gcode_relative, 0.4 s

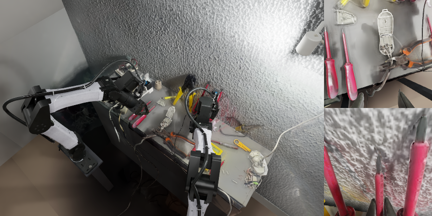R 589 -8 114, 89 24 -39, 21 -97 -11, 9. L 325 187 144, 40 -34 -85, -13 -94 31, 39. Camera -19 -222 986, 41 35 -84, 66 -76 0

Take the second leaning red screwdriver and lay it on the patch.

T1 G91 G1 X-86.8 Y-10.8 Z30.5 A4.2 B6.2 C6.3 S0.0
T2 G91 G1 X-2.8 Y-18.5 Z14.2 A-8.8 B-8.8 C-2.1 S39.8
